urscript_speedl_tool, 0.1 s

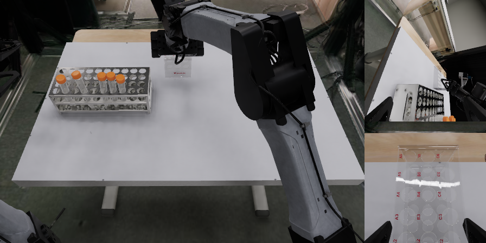R -12 505 612, -2 80 60, 100 0 4, 93. L -396 429 481, 47 33 82, 46 -88 9, 94. Camera 570, 0 82 58, 100 0 0

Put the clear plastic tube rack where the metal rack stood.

speedl(in_tool([-0.006, -0.009, -0.009, 0.04, -0.02, -0.08]), a=5) # right
rq_move(1) # right
speedl(in_tool([0.000, 0.000, 0.000, 0.00, 0.00, 0.00]), a=5) # left
rq_move(1) # left
